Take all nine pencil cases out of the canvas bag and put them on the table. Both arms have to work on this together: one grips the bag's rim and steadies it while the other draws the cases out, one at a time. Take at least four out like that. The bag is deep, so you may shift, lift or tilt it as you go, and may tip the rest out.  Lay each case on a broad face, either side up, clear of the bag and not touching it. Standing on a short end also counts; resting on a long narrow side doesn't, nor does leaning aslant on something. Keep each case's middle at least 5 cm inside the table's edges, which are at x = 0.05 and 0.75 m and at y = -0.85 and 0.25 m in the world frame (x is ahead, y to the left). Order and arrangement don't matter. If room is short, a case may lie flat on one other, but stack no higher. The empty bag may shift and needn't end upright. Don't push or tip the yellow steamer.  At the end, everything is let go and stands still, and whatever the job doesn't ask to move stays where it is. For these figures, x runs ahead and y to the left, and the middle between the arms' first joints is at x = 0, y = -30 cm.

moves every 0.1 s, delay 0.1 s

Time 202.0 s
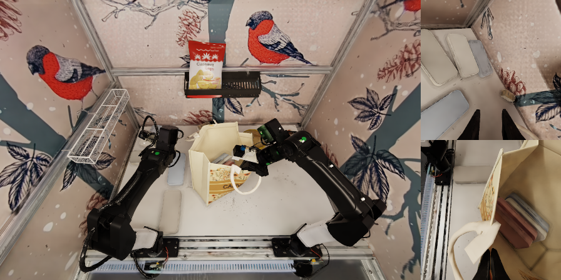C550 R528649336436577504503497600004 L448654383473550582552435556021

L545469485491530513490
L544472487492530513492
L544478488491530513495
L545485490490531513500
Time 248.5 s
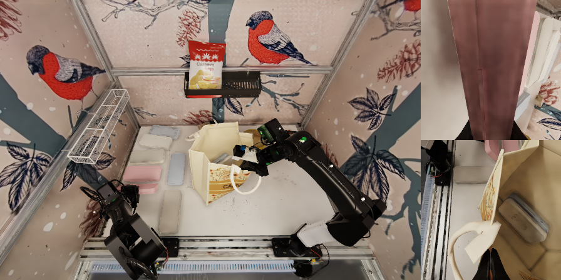C550 R528649336436577504503497600004 L408707343500573568497432573026

L495499506504502502500
L495499506503502502500
L496500506503502501500
L496499506503502501500
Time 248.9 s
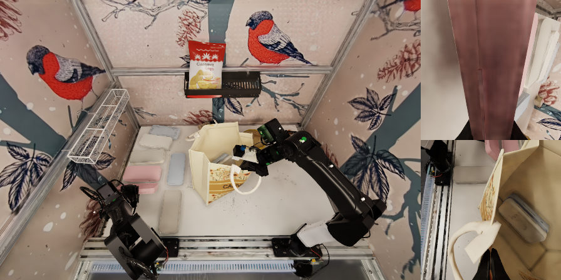C550 R528649336436577504503497600004 L408707343500573568498432573026

L496499506503502501500
L496499506503502501500
L496499506503502501500
L496499506503502501500
L496499505503502502500
L496498504503502502500
L497498503502501502500
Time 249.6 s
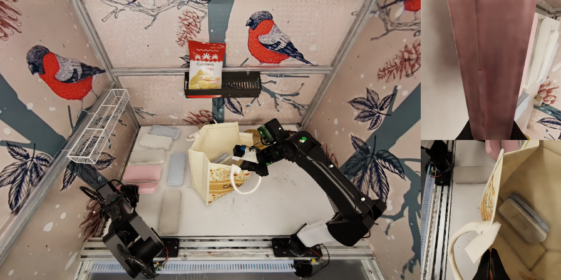C550 R528649336436577504503497600004 L407708344500572569498431572026

L499499502
hold
hold
hold
L500500501501501500540
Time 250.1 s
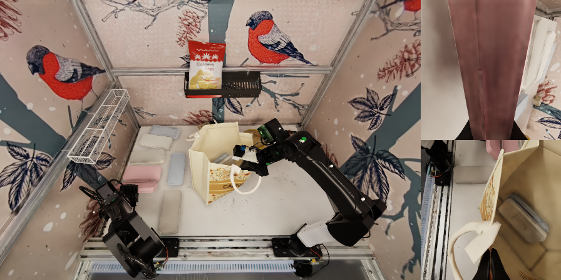C550 R528649336436577504503497600004 L406707344500571570499430571026

L500500501500501500540
L501501500500501500523
L501502498
L501502498
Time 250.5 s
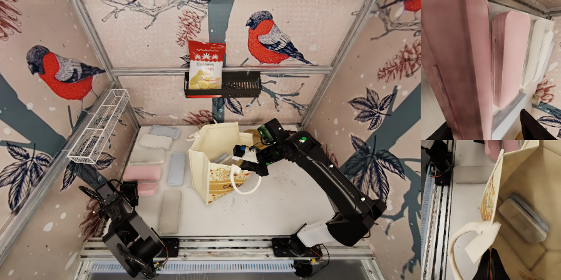C550 R528649336436577504503497600004 L406707345500570571500429570065

L501502498
L501504490
L501507482
L502508474
L506509470
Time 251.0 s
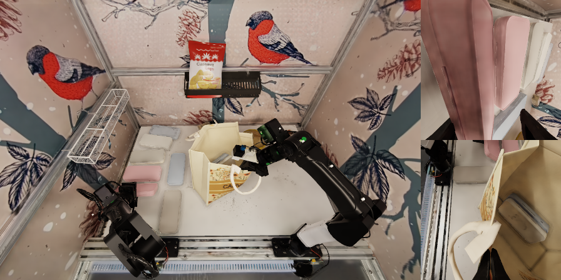C550 R528649336436577504503497600004 L405707342499570572500428570065

L508503471498502498500
L510498473498503497500
L512480479498503497500
L512463484498503496500
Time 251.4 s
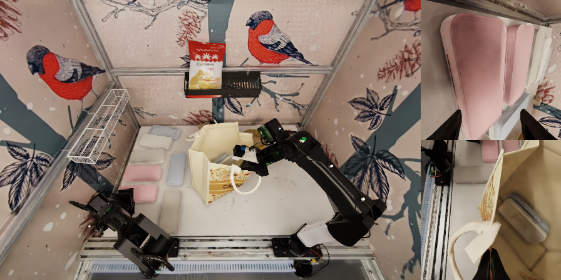C550 R528649336436577504503497600004 L404706334496570572500428570065

L514450493497503497494
L517449497495501497494
L526450499492500494489
L529449499490497493489
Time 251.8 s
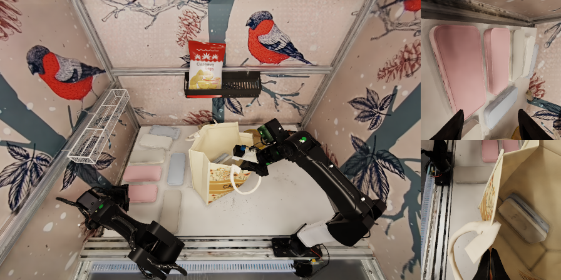C550 R528649336436577504503497600004 L404689334495568573505427568059

L528444500489495494489
L527443499489493495489
L531445499489494496489
L532449500488494497489
